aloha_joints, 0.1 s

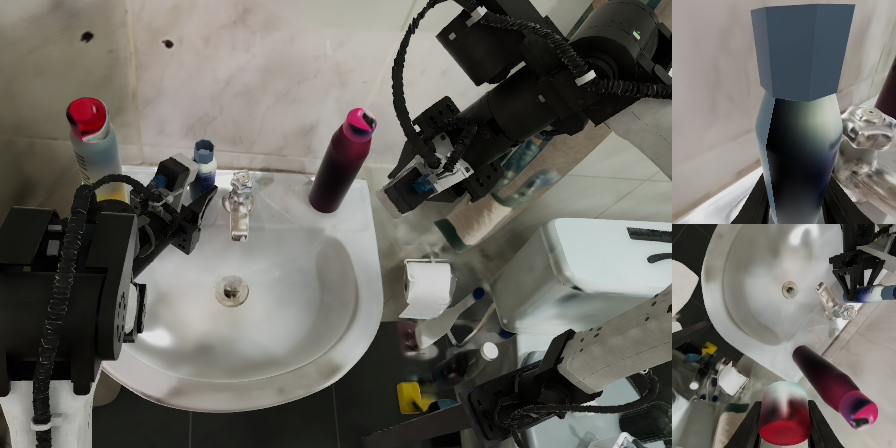R joints 32 94 104 -85 -11 -83, 266 -110 249, 13 30 -95, 88 40 24, 31. L joints -17 134 47 79 34 4, 436 73 33, 61 -78 -12, -79 -62 1, 35. Camera 46 194 701, 36 -38 -85, -35 -90 26
[-0.304, 2.331, 0.816, 1.375, 0.596, 0.070, 0.37, 0.552, 1.635, 1.811, -1.477, -0.186, -1.446, 0.33]

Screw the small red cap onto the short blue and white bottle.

[-0.304, 2.170, 0.728, 1.276, 0.570, 0.086, 0.00, 0.552, 1.635, 1.811, -1.477, -0.186, -1.446, 0.00]
